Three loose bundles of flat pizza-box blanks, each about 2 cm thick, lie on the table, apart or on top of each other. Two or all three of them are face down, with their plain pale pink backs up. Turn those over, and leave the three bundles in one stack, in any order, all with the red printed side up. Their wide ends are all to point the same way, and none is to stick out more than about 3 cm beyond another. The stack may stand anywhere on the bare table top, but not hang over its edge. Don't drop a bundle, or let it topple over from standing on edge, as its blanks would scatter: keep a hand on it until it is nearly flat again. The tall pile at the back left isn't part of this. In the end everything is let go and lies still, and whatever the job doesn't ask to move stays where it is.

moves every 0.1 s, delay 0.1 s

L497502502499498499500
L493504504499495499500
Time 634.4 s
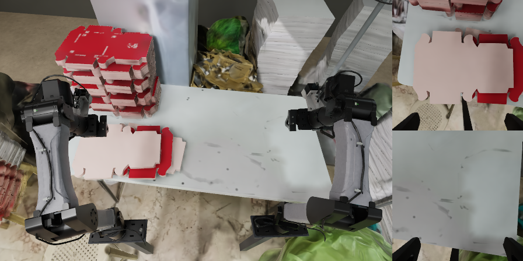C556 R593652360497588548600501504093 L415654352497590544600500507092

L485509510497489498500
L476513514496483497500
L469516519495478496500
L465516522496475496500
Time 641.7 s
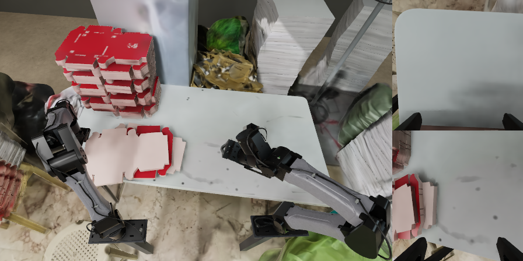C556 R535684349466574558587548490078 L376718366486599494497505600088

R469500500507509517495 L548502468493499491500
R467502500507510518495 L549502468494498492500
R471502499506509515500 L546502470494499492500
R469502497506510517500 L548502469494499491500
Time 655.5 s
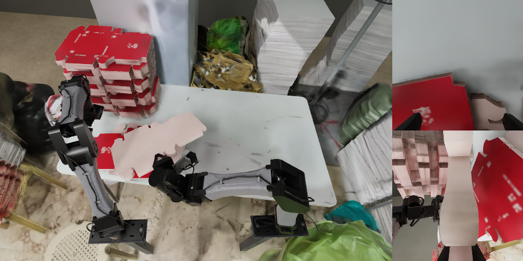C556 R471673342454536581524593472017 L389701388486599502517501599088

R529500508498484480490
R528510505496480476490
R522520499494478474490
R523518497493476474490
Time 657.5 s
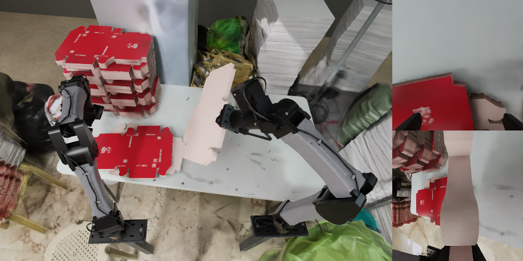C556 R525643358457574551588548504017 L389701388486599502517501599088

R511525501494470477490
R508530500494470477490
R508530500493471478490
R507528501494472479490
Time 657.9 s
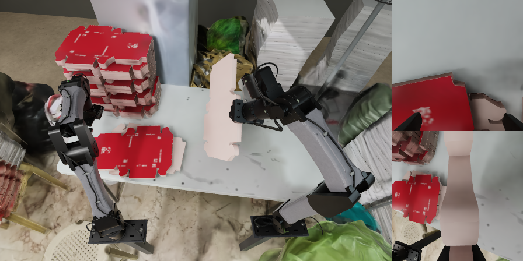C556 R534642361467580549594528518017 L389701388486599502517501599088

R506526504496474479490
R506526506498475479490
R506526509498477478490
R506527511499479478490 L500501501500503500500
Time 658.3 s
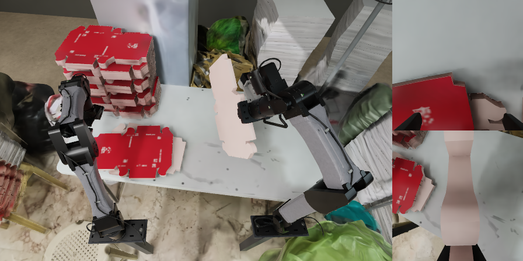C556 R542643363477584550592502538017 L389701388486599502517501599088

R506527512499480478490 L499502501500506500500
R505527514500481478490 L498503501500513500500
R504529515501482477490 L497504503500519500500
R503530517501483477490 L495504506502524500500
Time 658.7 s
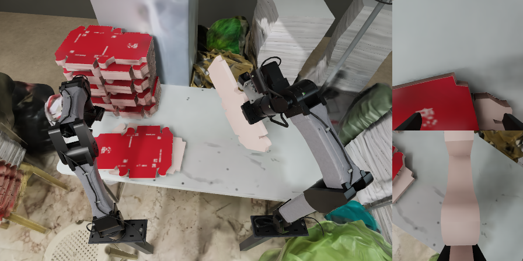C556 R547643365487583554586482548017 L389703386487599500523504597088

R502530519503484477490 L493502509504526500500
R501527521505484479490 L494502510505528500500
R500523523507485480490 L495499512506529500500
R498522525509486480490 L496497514507531499500
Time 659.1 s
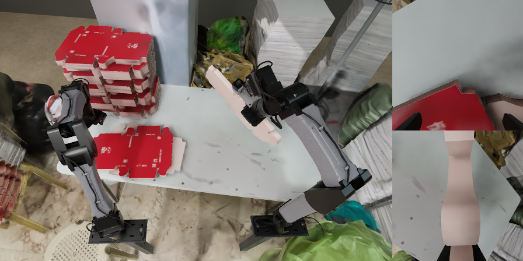C556 R552648370501581559569457558017 L387708385487599499548508587088

R497521527511486481490 L497494515508531499500
R495526530512487481490 L497493515508530498500
R493529532513487481490 L498493515508529498500
R489535536514486482490 L499491515509524498500
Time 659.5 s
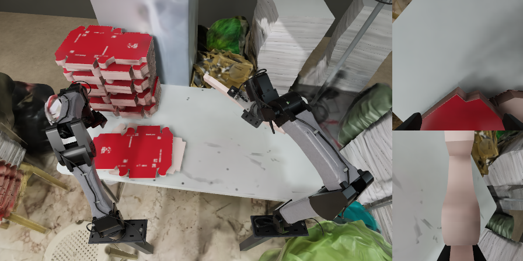C556 R554653376509572569551437559017 L385710385488599501570508571088

R486539539516485483490 L500492514508519498500
R483540539516485485490 L501491513508513498500
R481539538517485488490 L502489513508508499500
R482527533516488492490 L502489512508505498500
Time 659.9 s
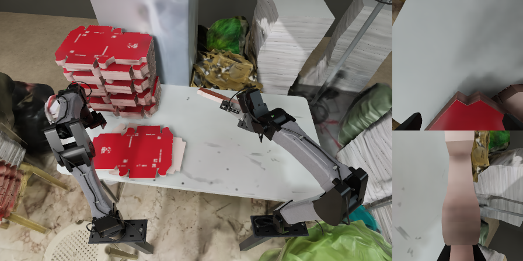C556 R553668383512563577528424559017 L384711386489599503580507560088

R482525532517488494490 L502489512508503498500
R482523532518489495490 L503489511508502498500
R482525530517489496490 L502489511508502498500
R482525527515490496490 L502489510507501499500
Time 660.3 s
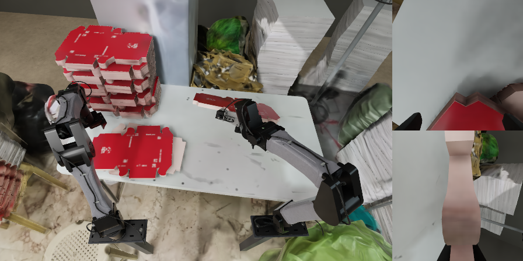C556 R552675388510554584515416552017 L385710387490599504581505559088

R481525525513491496490 L501491507505501500500
R481524522511491498490 L500494504503500500500
R482522519509492499490 L500498502
R483519516508492500490
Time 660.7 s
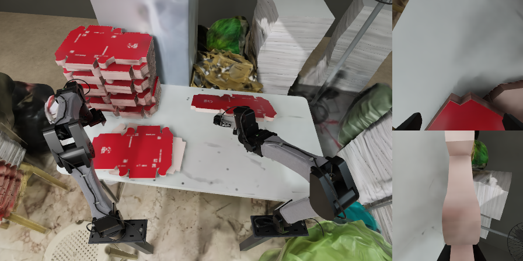C556 R550682393509545589503411545017 L385708389491599510581501558088

R484516514507493502490
R485517512507494502490
R485518511506494502490
R485520511505494502490
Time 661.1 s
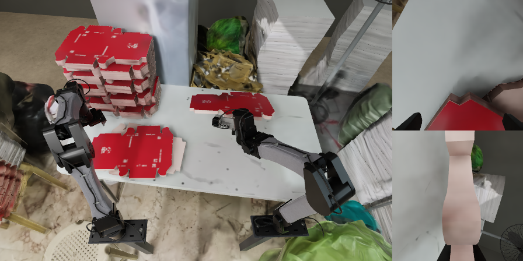C556 R549683395508540591499408540017 L385708389492599510581501558088

R485521510505493502490
R486518508504493503490
R486516506503494504490
R487513505502494505490
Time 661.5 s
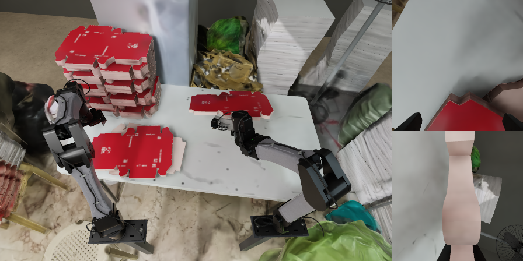C556 R549685396508538592495408538017 L385708389492599510581501558088

R487512505502495505490
R487513505502495505490
R487514505502495505490
R488512504501495505490
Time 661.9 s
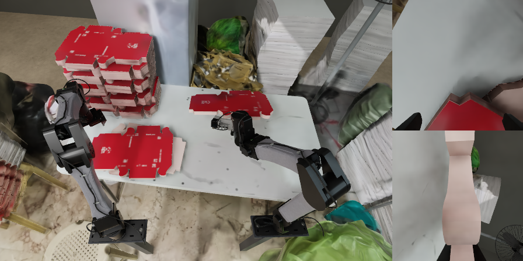C556 R548687397508537593496407538017 L385708389492599510581501558088

R489506503502495505490
R490497503503495506490
R491489504505497506490
R494485505506499506490
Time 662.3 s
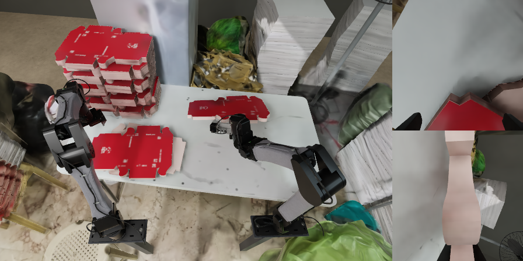C556 R547692396504541591494409542017 L385708389492599510581501558088

R496485506506500505490
R498485505506501505490
R498485505506501505490
R498489506506501505490
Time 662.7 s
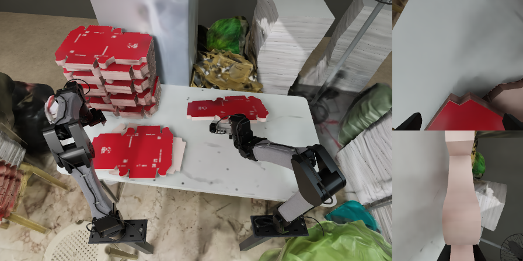C556 R546692396503541591494409541017 L385708389492599510581501558088

R498494507506501504490
R498505510506502504490
R499516511506503503490
R501525510506503503490
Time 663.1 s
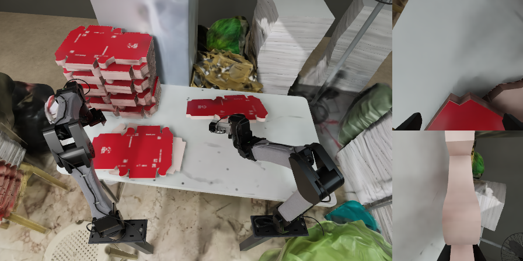C556 R545695398503540592496408540017 L385708389492599510581501558088

R503529509506503502490
R504527508507502502490
R503521509510502503490
R503523506510502502490
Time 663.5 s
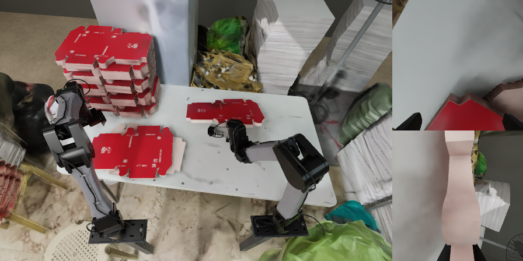C556 R545705400503537593499407537017 L385708389492599510581501558088

R503526502510501500490
R504524499507501499514
R504522496503500498500
R503521494494500497512
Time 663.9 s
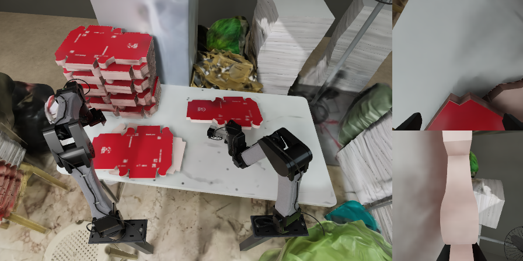C556 R545709403504526596502404526023 L385708389492599510581501558088

R504529492484499495500
R505539491474499493513
R505540491467498493513
R504537490465497493518
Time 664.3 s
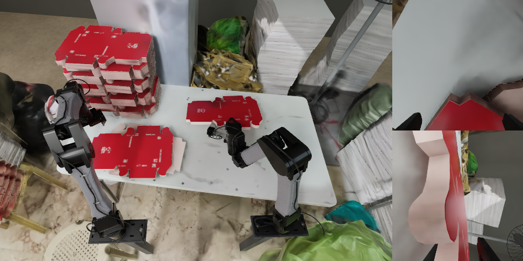C556 R545709404504531595505405531043 L385708389492599510581501558088

R505541486463497493512
R507547472464497492509
R508552460466496491500
R510550449471496491500
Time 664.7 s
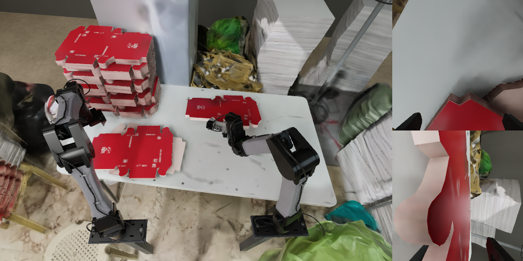C556 R544708406503544590508410543057 L385708389492599510581501558088

R508543444476496491500
R508542439479496491500
R506543436480495490500
R507541437481496490500
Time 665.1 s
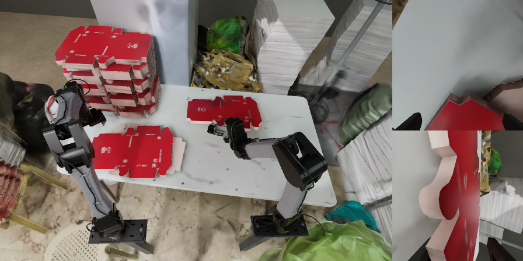C556 R544709398502550587509414549058 L385708389492599510581501558088

R511536439483498489500
R515530439482499488500
R519533435479499484500
R522544444477499482500
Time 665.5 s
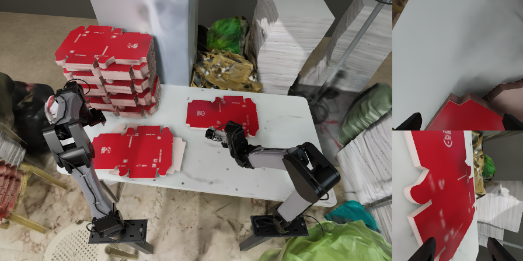C556 R540699388496543590516411543058 L385708389492599510581501558088

R525557453475499479500
R527571461473499477500
R526576462472498475500
R525574463473498476500
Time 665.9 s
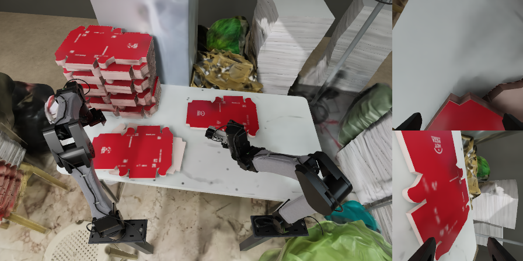C556 R540695385496542591518411542058 L385708389492599510581501558088

R524572464474498477500
R522566467475498478500
R519536468478498481500
R516503469482498484500
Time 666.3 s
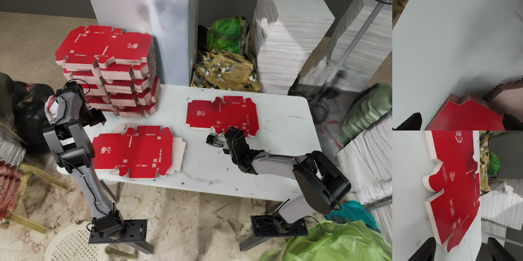C556 R542703381499551586511414550058 L385708389491599510581501558088

R514485473486499487500
R511472481490500491500
R512487485491501491500
R515506484489500490500
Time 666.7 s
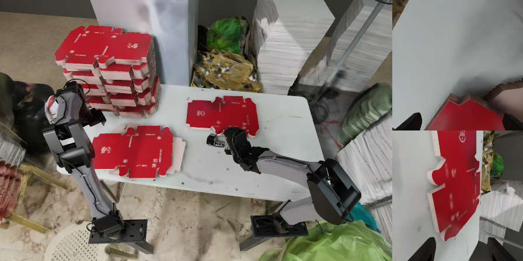C556 R542694378499553584508416553058 L385708389491599510581501558088

R515516484488500489500
R514514485489500490500
R513512487490500491500
R512510487491500492500
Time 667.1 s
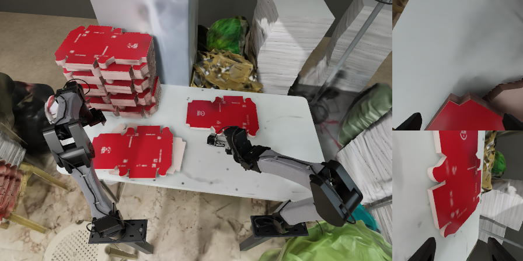C556 R543696376501556583505418556058 L385708389491599510581501558088

R510508489492500493500
R509507490493500494500
R508508492494500494500
R508510492494500495500
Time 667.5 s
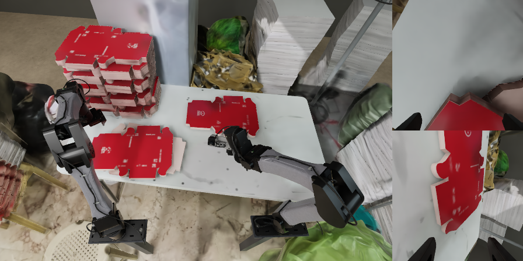C556 R544696375502558581504419558058 L385708389491599510581501558088

R507510493495500495500
R505507495496500497500
R503504497
R501502499
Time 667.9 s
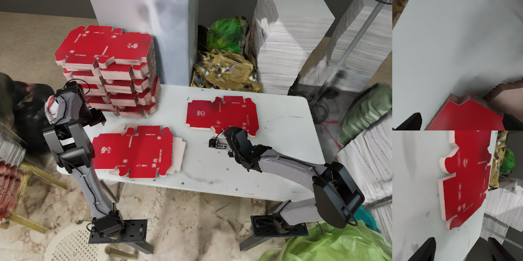C556 R546698373504562579501421562058 L385708389491599510581501558088

hold
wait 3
R496499496501499501500 L501508501
R492499491 L501515501500501500500
R486500481503497501500 L501527501
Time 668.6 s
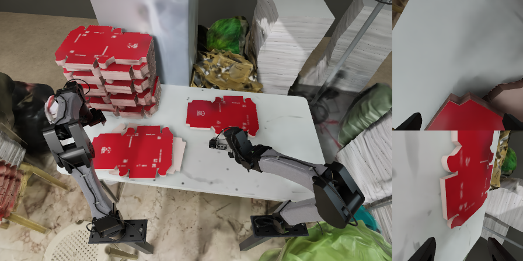C556 R545698373504562578501422562058 L385708389491599510581501558088

R481503472503496501500 L502540500
R482507467503495500500 L504539498
R487512465503497500500 L505533498
R489513466503497499500 L508523498
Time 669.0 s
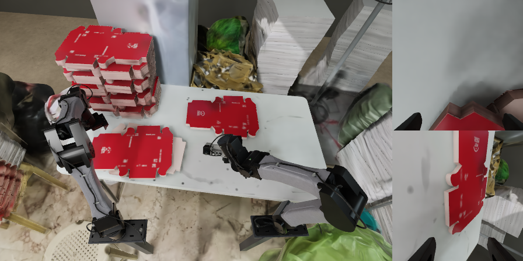C556 R536696364496559581499419559058 L385717388492599509581501558088

R489512467504498500500 L510515496
R489510467505498500500 L511508494
R490510467505498500500 L513501494
R491510467505498500500 L522499490500502499500
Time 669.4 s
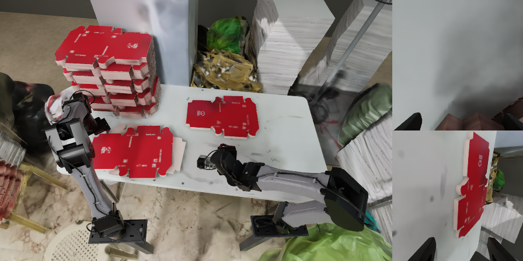C556 R529698353489555582495417555058 L386722387492599510580501559088

R492509468505498501500 L531499484498504497500
R494509469506498500500 L543503478495505494500
R495510469506498500500 L552506472492506492500
R500510480505500499500 L547507473491506492500
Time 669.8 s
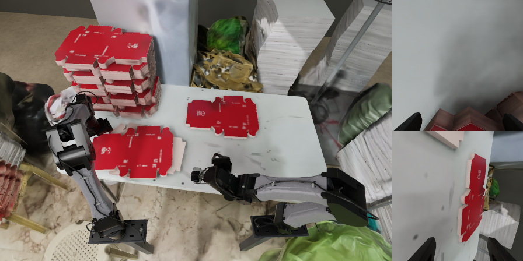C556 R522697342481551584495414551058 L391721386491599513580500559088

R500511480504500498500 L550508471490507492500
R499512477505500497500 L555508470490507492500
R494514469506497496500 L561509467490506491500
R493513468507497496500 L563508465490507491500
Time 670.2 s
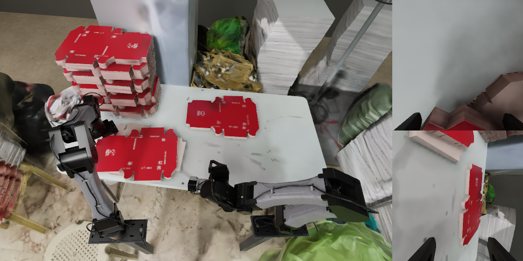C556 R518697336476547585496412548058 L397721383490599512582501557088

R493511470507497497500 L562508466491506491500
R492508471508497499500 L560508466492505492500
R490506471509496500500 L559507467492505492500
R488506472509496500500 L558507467492505492500
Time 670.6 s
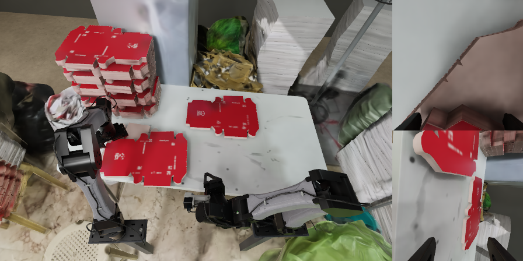C556 R512700323468543585492410543058 L410721378491599511585502553088

R486509473509496501500 L556507468492504493500
R484510474509496502500 L555507467493504493500
R483512474509496503500 L553506467493504493500
R481514475509496503500 L551506467493504493500
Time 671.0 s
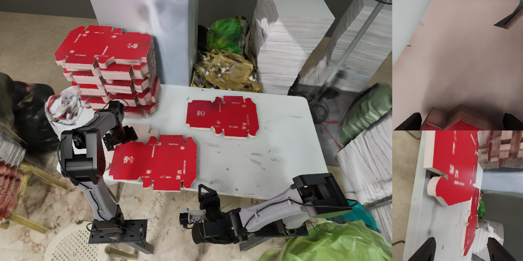C556 R508703315463539584488408537058 L420721375491599511586502551088

R480517478509497504500 L545507469493503493500
R479520481509497504500 L540506470493503493500
R480524485510498503500 L528504477494502494500
R480525488510499502500 L518502483496501495500
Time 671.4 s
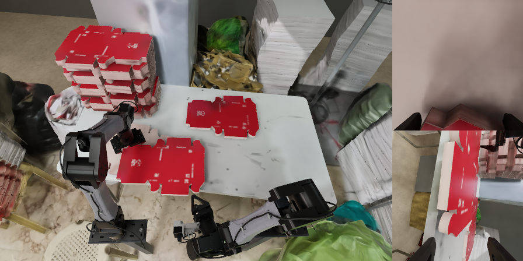C556 R500711307457532584488405530058 L429721372492599511587502549088

R480526493510500501500 L507491491498500497500
R481525496510501501500 L500481499500500499500
R487518499509501500500 L499479500501500500500
R491514500508501500500 L492469501501497499500
